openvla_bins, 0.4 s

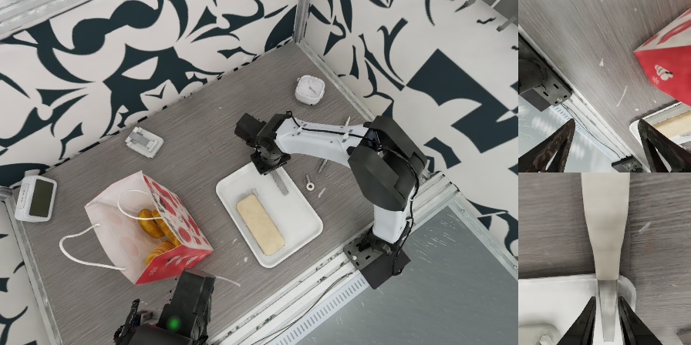R 31 -22 773, -1 26 97, 87 -47 14, 30. L -133 310 537, -4 31 95, 1 -95 31, 83. Camera 747, -1 -32 -95

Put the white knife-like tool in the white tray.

128 127 128 129 128 129 29 128 128 128 128 128 127 233
